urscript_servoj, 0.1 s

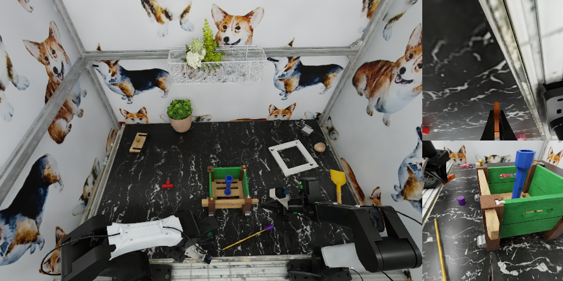R joints 3 79 17 8 -68 -51, 212 -139 83, 17 93 -31, 98 -18 -1, 0. L joints -66 76 39 -63 -12 48, 88 184 47, 12 24 -96, -90 44 0, 5. Camera -130 61 891, 64 -1 -76, -3 -100 -1
servoj([0.0460, 1.3780, 0.3029, 0.1481, -1.1886, -0.8856]) # right
rq_move(255) # right
servoj([-1.1570, 1.3265, 0.6809, -1.0969, -0.2043, 0.8335]) # left
rq_move(240) # left

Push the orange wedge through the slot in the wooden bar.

servoj([-1.1603, 1.3184, 0.6956, -1.1206, -0.2065, 0.8296]) # left
rq_move(255) # left
